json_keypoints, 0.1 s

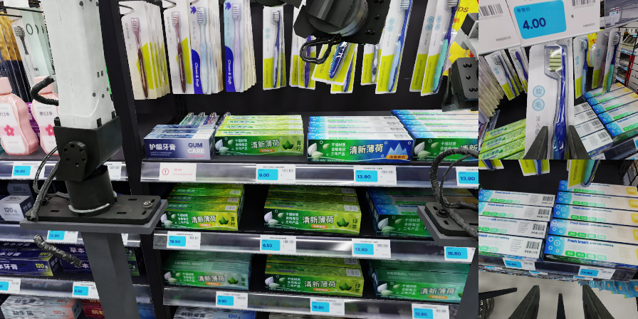R 158 -283 128, 76 8 -65, 11 -99 -1, 42. L 151 -98 266, 96 -27 -11, -29 -95 -16, 20. Camera -427 1 281, 91 14 -40, 13 -99 -5
{"right": {"points": [66.7, -293.2, 205.7, 154.4, -252.3, 128.3, 160.9, -313.7, 127.9]}, "left": {"points": [36.4, -65.0, 279.0, 145.3, -116.7, 262.6, 156.9, -78.5, 268.8]}}

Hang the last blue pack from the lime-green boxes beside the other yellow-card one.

{"right": {"points": [66.7, -293.1, 205.8, 154.4, -252.3, 128.3, 160.9, -313.6, 128.0]}, "left": {"points": [43.3, -65.0, 276.3, 154.2, -111.3, 263.2, 162.3, -83.8, 266.4]}}
